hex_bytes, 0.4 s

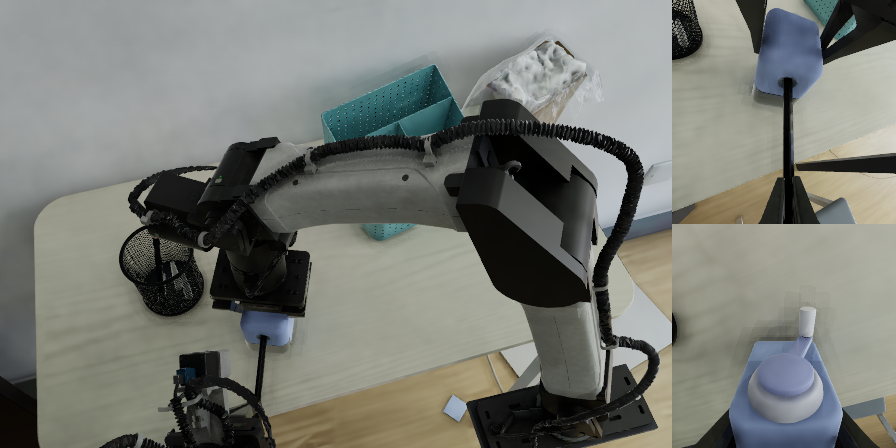R -78 668 302, 0 100 0, 100 0 -10, 57. L -89 670 176, 26 62 74, 94 -32 -6, 6. Camera 739, 1 85 53, 100 -1 0

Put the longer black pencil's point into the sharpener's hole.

7838028008007FD81082E8018008008008017FFFFF
